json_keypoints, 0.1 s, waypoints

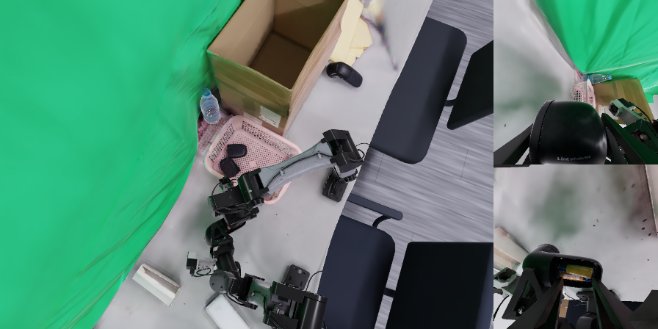R 258 93 123, 5 32 -95, -60 -75 -28, 44. L 304 154 94, 72 -65 -25, 2 -34 94, 76. Camera 171 189 1200, 12 -25 -96, -90 -44 0
{"right": {"points": [252.3, 54.2, 236.2, 277.6, 116.6, 131.8, 239.0, 68.5, 113.5]}, "left": {"points": [217.4, 232.3, 123.5, 304.6, 138.2, 138.6, 302.6, 170.5, 48.6]}}

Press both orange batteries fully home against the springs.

{"right": {"points": [258.7, 68.2, 228.6, 286.3, 133.1, 126.3, 247.6, 86.0, 106.1]}, "left": {"points": [213.5, 221.7, 127.2, 296.3, 130.5, 127.0, 296.7, 147.6, 74.8]}}
